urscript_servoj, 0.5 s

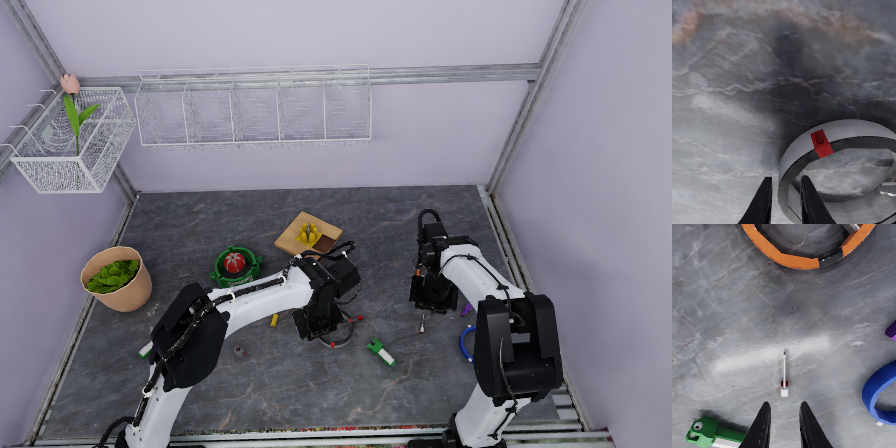R joints 5 97 68 -60 0 19, 297 -281 59, 0 0 -100, -27 -96 0, 22. L joints -52 126 99 -63 -1 -73, 262 -24 23, 0 0 -100, 37 -93 0, 22. Camera -106 -60 888, 63 -1 -78, -2 -100 -1
servoj([0.0830, 1.6978, 1.1792, -1.0391, 0.0052, 0.3379]) # right
rq_move(195) # right
servoj([-0.9054, 2.1999, 1.7235, -1.0925, -0.0121, -1.2754]) # left
rq_move(195) # left

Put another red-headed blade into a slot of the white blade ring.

servoj([0.0886, 1.7327, 1.0974, -0.8942, 0.0060, 0.3349]) # right
rq_move(194) # right
servoj([-0.9059, 2.1999, 1.7235, -1.0921, -0.0154, -1.2805]) # left
